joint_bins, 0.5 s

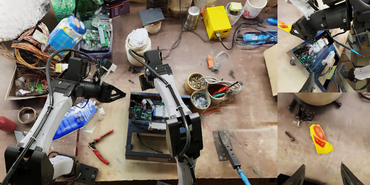R joints 29 129 107 -51 0 -1, 442 20 56, 25 15 -95, 50 -87 0, 60. L joints 3 79 60 -45 55 1, 302 108 208, 30 -81 -51, -35 -59 73, 34. Camera 19 -42 1019, 35 10 -93, 27 -96 0

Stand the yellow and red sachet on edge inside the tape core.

128 132 130 130 128 126 168 128 128 128 128 128 128 97
